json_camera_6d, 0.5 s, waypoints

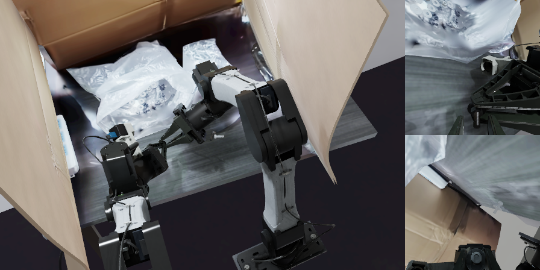R -92 18 1096, -78 57 24, 62 76 21, 18. L -105 34 1077, 34 -47 81, 71 -44 -55, 24. Camera 1048, 0 -50 -86
{"right": {"position": [-0.092, 0.018, 1.096], "rotation": [0.064, -0.310, 0.949, 0.618, 0.759, 0.206], "gripper": 0.018}, "left": {"position": [-0.105, 0.034, 1.077], "rotation": [-0.616, -0.764, -0.190, 0.712, -0.438, -0.548], "gripper": 0.024}}

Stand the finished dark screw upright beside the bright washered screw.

{"right": {"position": [-0.092, 0.018, 1.096], "rotation": [0.065, -0.310, 0.949, 0.618, 0.759, 0.206], "gripper": 0.000}, "left": {"position": [-0.106, 0.032, 1.076], "rotation": [-0.617, -0.761, -0.200, 0.716, -0.438, -0.543], "gripper": 0.024}}
